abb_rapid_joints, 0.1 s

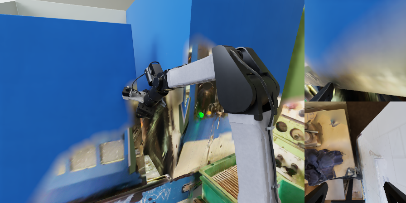R joints -13 76 99 -85 -5 -11, 271 -353 327, 48 -1 -88, 0 -100 2, 92. L joints 106 105 89 -23 -5 -56, -159 818 222, -30 72 -63, 39 69 61, 70. Camera -262 179 450, 23 93 -28, 97 -24 0
T_ROB_R: MoveAbsJ [-12.6,75.7,99.4,-84.8,-4.6,-11.4], vmax, fine, tool0;
T_ROB_R: g_MoveTo 92.0;
T_ROB_L: MoveAbsJ [105.5,105.3,89.5,-22.9,-5.1,-56.4], vmax, fine, tool0;
T_ROB_L: g_MoveTo 69.7;

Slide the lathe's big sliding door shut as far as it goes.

T_ROB_L: MoveAbsJ [106.0,103.5,87.6,-22.8,-4.8,-57.6], vmax, fine, tool0;
T_ROB_L: g_MoveTo 70.0;
